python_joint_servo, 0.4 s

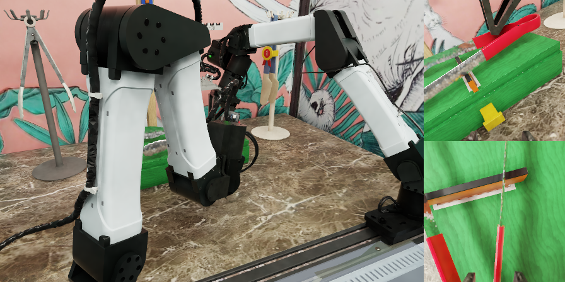R joints 22 132 124 -67 -22 -53, 443 -51 127, 6 43 -90, 98 -20 -3, 28. L joints -62 103 24 64 -42 8, 274 22 102, 92 -32 -21, -37 -88 -29, 34. Camera -320 291 410, 84 -37 -38, -40 -91 0
right.servo_j([0.392, 2.308, 2.163, -1.174, -0.382, -0.922])
right.gripper.move(0.028)
left.servo_j([-1.089, 1.792, 0.418, 1.112, -0.741, 0.139])
left.gripper.move(0.034)

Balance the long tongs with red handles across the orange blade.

right.servo_j([0.383, 2.289, 2.184, -1.168, -0.416, -0.939])
right.gripper.move(0.029)
